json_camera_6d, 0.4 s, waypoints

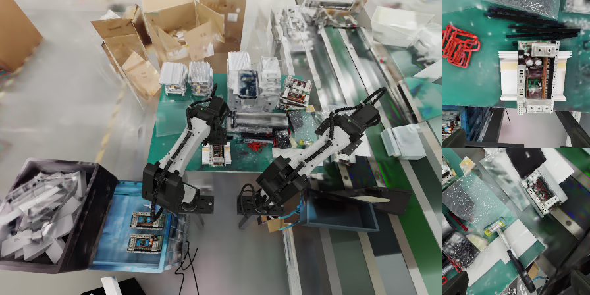R 437 -38 779, 37 3 93, 72 62 -30, 94. L -51 -26 846, -4 26 96, 100 -2 5, 93. Camera 905, 2 -46 -89
{"right": {"position": [0.437, -0.038, 0.779], "rotation": [0.585, -0.785, -0.206, 0.724, 0.619, -0.303], "gripper": 0.094}, "left": {"position": [-0.051, -0.026, 0.846], "rotation": [-0.036, -0.965, 0.261, 0.999, -0.024, 0.048], "gripper": 0.093}}

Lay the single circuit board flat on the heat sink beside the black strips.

{"right": {"position": [0.438, -0.039, 0.779], "rotation": [0.582, -0.787, -0.205, 0.729, 0.617, -0.297], "gripper": 0.094}, "left": {"position": [-0.052, -0.024, 0.834], "rotation": [-0.021, -0.961, 0.275, 0.999, -0.012, 0.036], "gripper": 0.094}}
